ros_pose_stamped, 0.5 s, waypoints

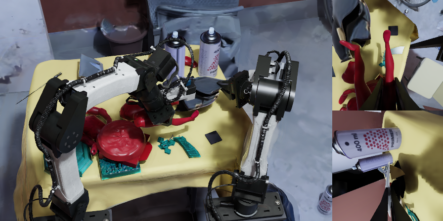R 398 -239 90, 70 61 -37, -36 -15 -92, 5. L 238 -47 137, 11 -33 -94, -96 -28 -1, 24. Camera -576 51 1125, 65 -8 -76, -12 -99 0
right_pose: {position: {x: 0.3977, y: -0.2393, z: 0.0896}, orientation: {x: -0.730, y: 0.391, z: -0.198, w: 0.524}}
right_gripper: {position: 0.0053}
left_pose: {position: {x: 0.2376, y: -0.0466, z: 0.1372}, orientation: {x: 0.788, y: -0.589, z: 0.148, w: 0.102}}
left_gripper: {position: 0.0241}

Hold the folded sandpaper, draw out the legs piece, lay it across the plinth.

right_pose: {position: {x: 0.3949, y: -0.2345, z: 0.0922}, orientation: {x: -0.725, y: 0.390, z: -0.182, w: 0.538}}
right_gripper: {position: 0.0000}
left_pose: {position: {x: 0.2503, y: -0.0068, z: 0.1260}, orientation: {x: 0.914, y: -0.371, z: 0.158, w: 0.037}}
left_gripper: {position: 0.0179}
